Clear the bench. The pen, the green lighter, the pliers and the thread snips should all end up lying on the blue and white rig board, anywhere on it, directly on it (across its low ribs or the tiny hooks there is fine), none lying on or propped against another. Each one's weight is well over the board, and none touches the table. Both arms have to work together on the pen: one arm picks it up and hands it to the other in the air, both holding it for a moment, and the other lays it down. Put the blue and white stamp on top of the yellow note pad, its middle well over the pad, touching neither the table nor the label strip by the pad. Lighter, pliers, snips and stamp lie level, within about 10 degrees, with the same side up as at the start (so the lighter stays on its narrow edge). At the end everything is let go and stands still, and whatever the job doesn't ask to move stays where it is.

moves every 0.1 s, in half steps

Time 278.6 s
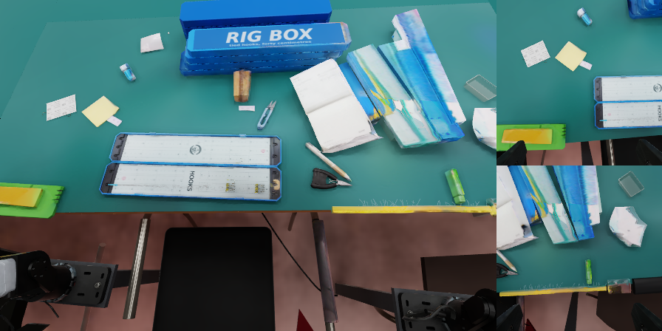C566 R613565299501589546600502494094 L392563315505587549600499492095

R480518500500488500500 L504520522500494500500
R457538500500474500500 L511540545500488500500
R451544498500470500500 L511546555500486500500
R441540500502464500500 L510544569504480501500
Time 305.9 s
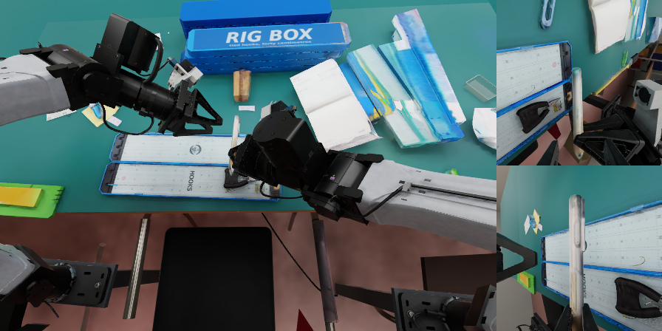C566 R492611306434558548563578494010 L482602318578562494562421496040

R502492500 L498504498
R502492500 L498504498
R502496500 L498504498
R502500498 L498504498
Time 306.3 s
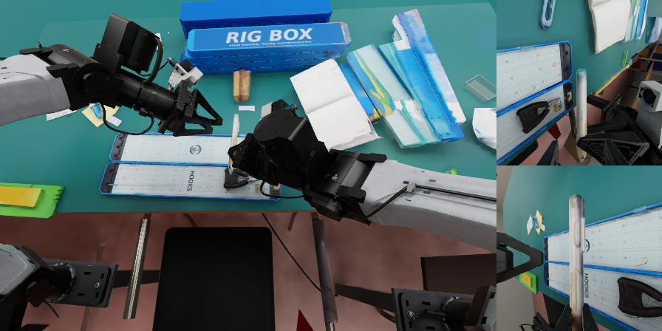C566 R492609306433557548562578494010 L482602318578562494562421496040

R502504498 L498504498
R502504498 L498504498
R502504498 L498504498
R502504498 L498504498
L498504498
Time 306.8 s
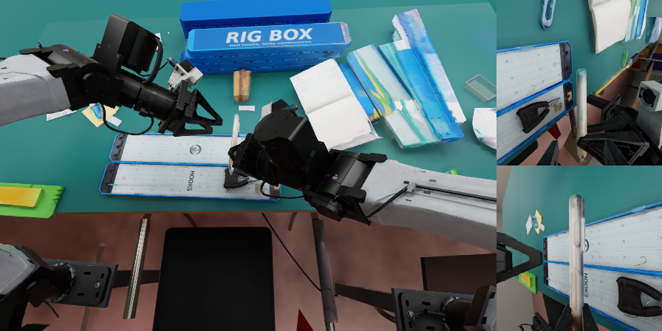C566 R492610306434557548562578494010 L482603318578562494562422496040

L498504498
hold
hold
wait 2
L520510498
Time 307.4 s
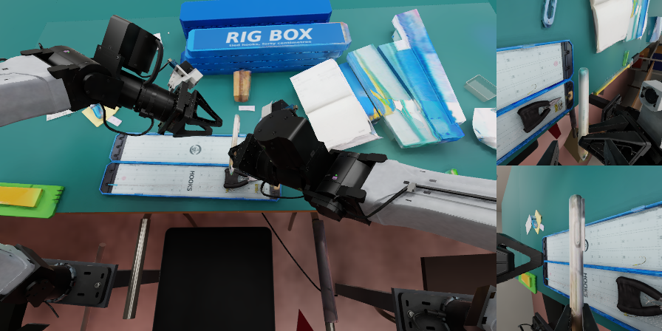C566 R492610306434557548563578494010 L482603317578562494562422496040

L536518497
L547524499
L533524503
L524522509
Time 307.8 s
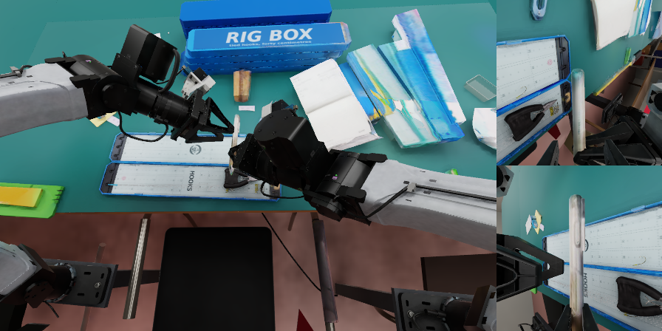C566 R492610306434557548563578494010 L488606315578562492562422496040

L521516512
L522518510
L524520505
L520520506
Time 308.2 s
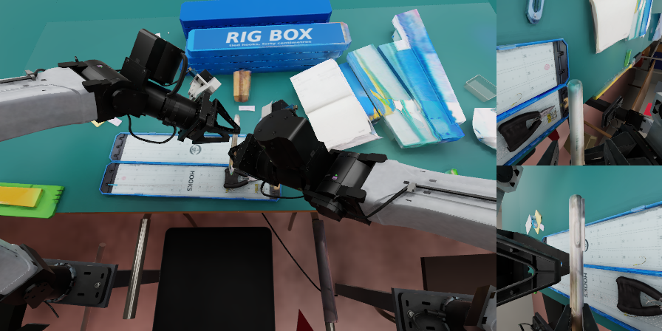C566 R492610306434557548563578494010 L491608316578562493562422496040

L518518507
L516516507
L518518507
L513514505
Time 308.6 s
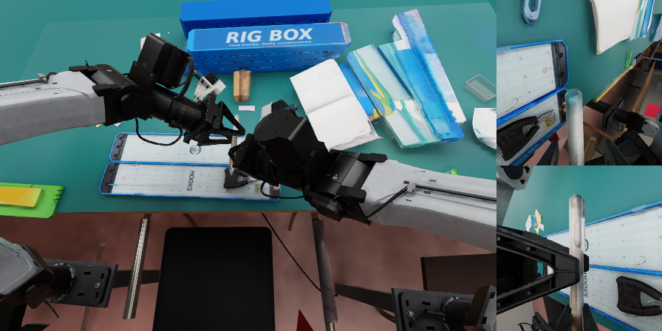C566 R492610306433557548563578494010 L493610315578562493562422496040

L507512507
L504506507
L502506508
L502506508
L501506506
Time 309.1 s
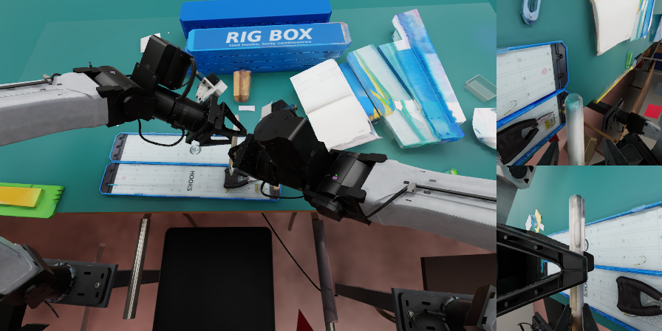C566 R492610306433557548563578494010 L494610316578562493562422496040

L501506506
L501504504
hold
hold
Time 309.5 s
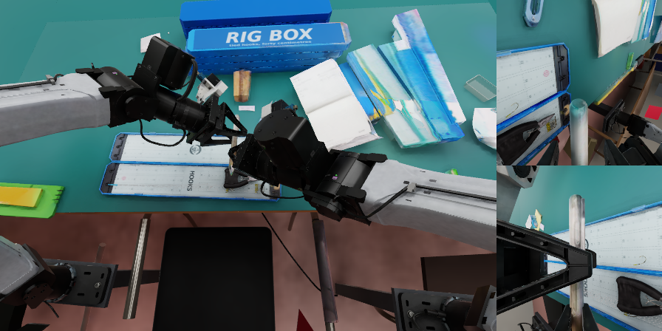C566 R492610306433557548563578494010 L494611316578562494562422496040

L500500502500500500460
L500500500500500500460
L500500502500500500481
L504494497500502498491
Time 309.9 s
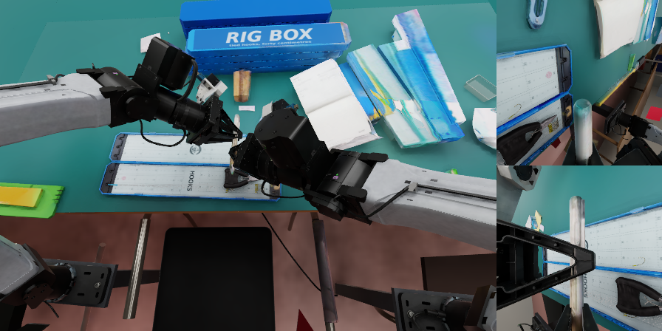C566 R492609306434557548563578494010 L494612317577563494563422496009

L504494497500502498491
L502494498500502498491
L502494498
L504494497
L502494498
L502494500
L502494498
L502496498
L502494500
L502494500
L502496500
L502496500
L502496500
L502496500
L502496500
L502496498
L502496498
L502496498
L502496498
L502496498
L502496500
L502496500
L502496500
L502496500
L502496500
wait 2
R500500500500500500525
R500500500500500500525
R500500500500500500520
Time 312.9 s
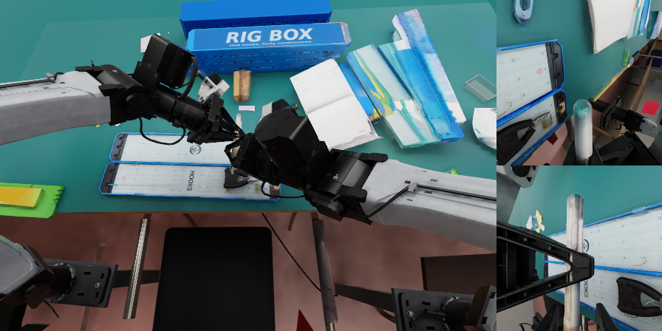C566 R492609306433557548562578494033 L495609315579560491560420495009

R502500500 L495512505501494506491
R511494492 L491516508504494507491
R520486486 L491516508504494507491
R538464474 L479526517504494507491
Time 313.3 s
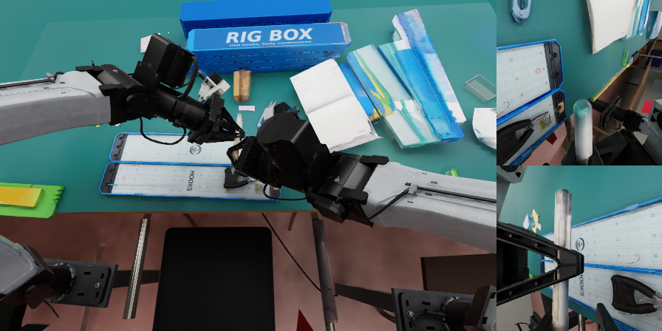C566 R494610305434558548563577494034 L495610316579560491560420495009

R552440463 L466536525503494505491
R546444466 L466536521
R559468478499500494500 L457538519501498516491
R573502485497498484500 L458536513502500528491
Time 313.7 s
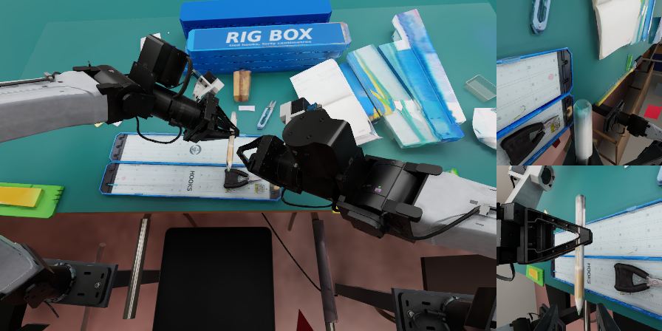C566 R500602300432555549561579496034 L491612318578563494563422495009

R585526487493498477500 L458536504501500535491
R594524489495498476500 L454534505502500540491
R593516487497498476500 L447536500501500545491
R587514485498496478500 L447538499499500545491
